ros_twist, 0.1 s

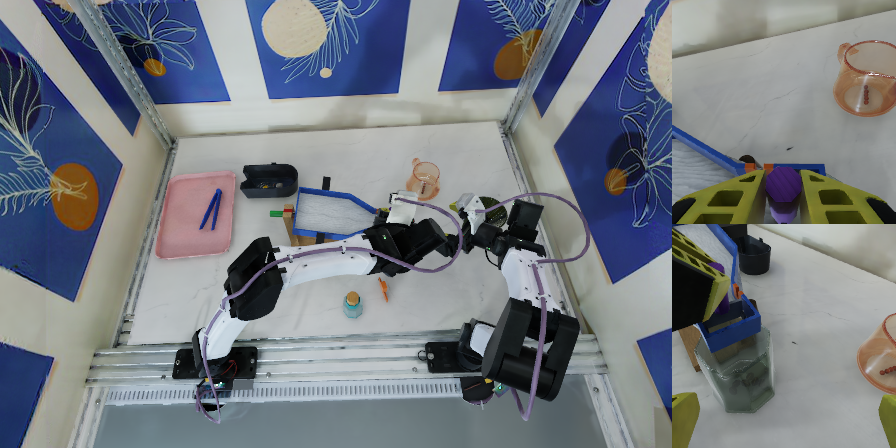R 287 -260 161, 61 72 -33, 76 -65 1, 93. L 311 -135 172, 91 -1 -42, -10 -98 -17, 15. Camera -177 -33 935, 52 4 -86, -1 -100 -5

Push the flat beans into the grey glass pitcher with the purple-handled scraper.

right_twist: {linear: {x: 0.000, y: 0.000, z: 0.000}, angular: {x: 0.00, y: 0.00, z: 0.00}}
right_gripper: {position: 0.093}
left_twist: {linear: {x: 0.000, y: 0.000, z: 0.000}, angular: {x: 0.00, y: 0.00, z: 0.00}}
left_gripper: {position: 0.000}
